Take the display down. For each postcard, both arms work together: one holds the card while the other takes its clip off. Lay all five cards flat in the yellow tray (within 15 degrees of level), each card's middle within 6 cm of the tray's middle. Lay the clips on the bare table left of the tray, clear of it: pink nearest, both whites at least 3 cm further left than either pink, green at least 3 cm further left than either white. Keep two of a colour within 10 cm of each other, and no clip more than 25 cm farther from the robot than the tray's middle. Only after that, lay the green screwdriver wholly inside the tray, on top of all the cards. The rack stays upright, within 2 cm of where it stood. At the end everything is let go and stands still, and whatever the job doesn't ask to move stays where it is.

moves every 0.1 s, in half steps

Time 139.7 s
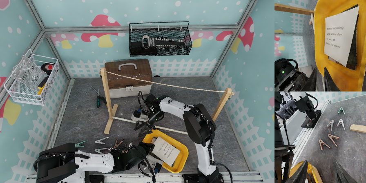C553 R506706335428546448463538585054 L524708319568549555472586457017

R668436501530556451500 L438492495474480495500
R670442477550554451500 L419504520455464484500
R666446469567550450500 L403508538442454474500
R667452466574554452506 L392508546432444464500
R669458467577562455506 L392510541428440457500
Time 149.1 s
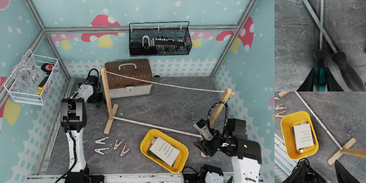C553 R576685317462582543575500566059 L432734400496597522599500516024

L504420499
L504422505
L502430503
L503442500
L502448503507500499490
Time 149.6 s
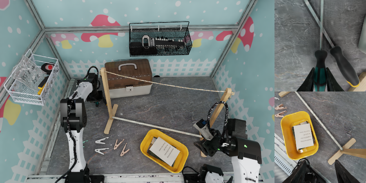C553 R576685317462582543575500566059 L432729399496598519599501516024

L502448509509500498490
L503448513510500500490
L503448513510502500490
L503448513512502499490
L503450513512502499490
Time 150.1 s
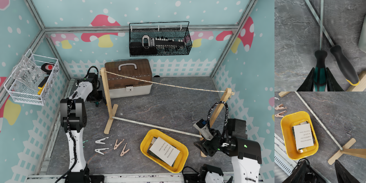C553 R576685317462582543575500566059 L432729399496598518599501516024

L503452513510502500490
L503452513510502500490
L503452513512502499490
L503452513512502499490
L503452513512502499490
L503452513512502499490
L503452513512502499490
L503452513512502499490
L503452513510502500490
L501458512510500500490
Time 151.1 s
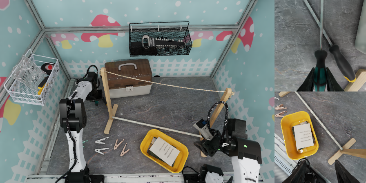C553 R576685317462582543575500566059 L432726400496598520599501516024

L500472510507500499490
L501488502
hold
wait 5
L504492482498494494490
L507488464496488485490
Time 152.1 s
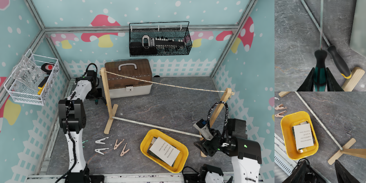C553 R576685317462582543575500566059 L432723401497597523599500516024

L516480419491472469490
L523480380486458455490
L534476349481442446490
L543472340480430439490
L564470341479426440490
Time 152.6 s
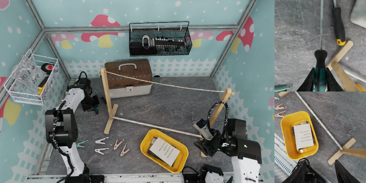C553 R576685317462582543575500566059 L439714373518597517587477543024

L582470348477428442490
L601474360475440446490
L615480365475450451490
L633488378476476460490
L638492387478496469490
